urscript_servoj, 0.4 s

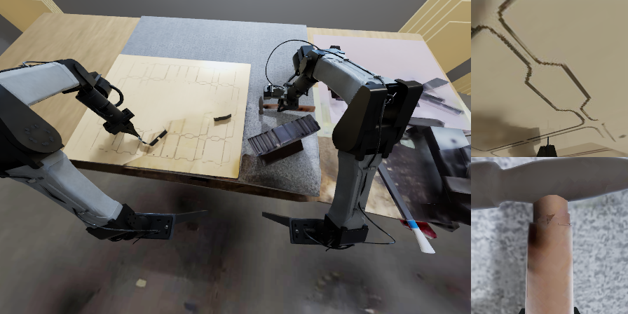R joints 8 141 122 -61 -13 -77, 507 -203 25, 13 24 -96, 99 -8 12, 28. L joints 20 126 99 -79 8 -30, 341 404 42, -22 -24 -95, 77 -64 -2, 2. Camera 77 -17 539, 33 2 -94, 3 -100 -1
servoj([0.1396, 2.4691, 2.1312, -1.0639, -0.2231, -1.3469]) # right
rq_move(178) # right
servoj([0.3406, 2.2023, 1.7232, -1.3805, 0.1477, -0.5246]) # left
rq_move(250) # left

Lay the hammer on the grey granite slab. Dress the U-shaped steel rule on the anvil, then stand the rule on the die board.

servoj([0.1376, 2.4712, 2.1307, -1.0648, -0.2320, -1.3471]) # right
rq_move(255) # right
servoj([0.3402, 2.1869, 1.7238, -1.3781, 0.1483, -0.5247]) # left
rq_move(255) # left
